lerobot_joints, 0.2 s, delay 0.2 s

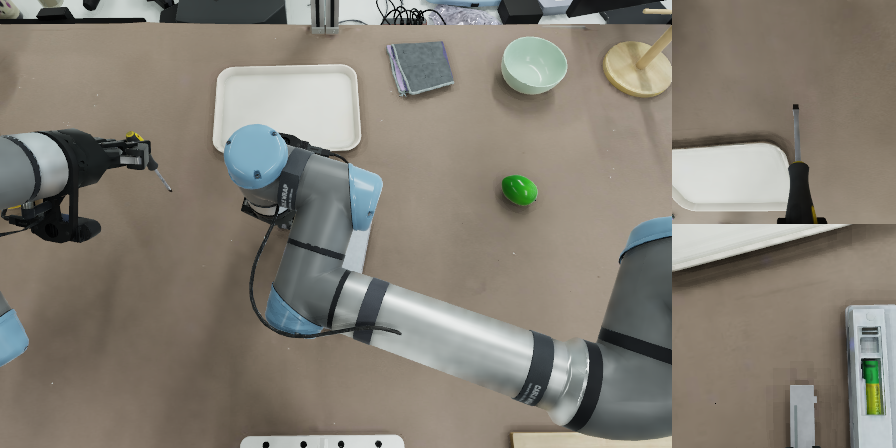R joints 27 -28 63 -82 102 83, 489 69 29, 11 -3 -99, -21 -98 0, 15. L joints -40 -101 -111 -126 -89 123, 546 284 202, 60 -22 -77, 22 97 -11, 24. Camera 190 -15 789, 36 -1 -93, -1 -100 1
{"right_j1.pos": 26.9, "right_j2.pos": -28.3, "right_j3.pos": 62.7, "right_j4.pos": -82.0, "right_j5.pos": 101.7, "right_j6.pos": 82.5, "right_grip.pos": 17, "left_j1.pos": -40.0, "left_j2.pos": -100.9, "left_j3.pos": -111.4, "left_j4.pos": -125.5, "left_j5.pos": -88.8, "left_j6.pos": 123.2, "left_grip.pos": 27}

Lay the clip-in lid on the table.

{"right_j1.pos": 26.7, "right_j2.pos": -28.1, "right_j3.pos": 61.6, "right_j4.pos": -81.1, "right_j5.pos": 101.5, "right_j6.pos": 82.7, "right_grip.pos": 0, "left_j1.pos": -40.0, "left_j2.pos": -100.9, "left_j3.pos": -111.4, "left_j4.pos": -125.5, "left_j5.pos": -88.8, "left_j6.pos": 123.2, "left_grip.pos": 0}
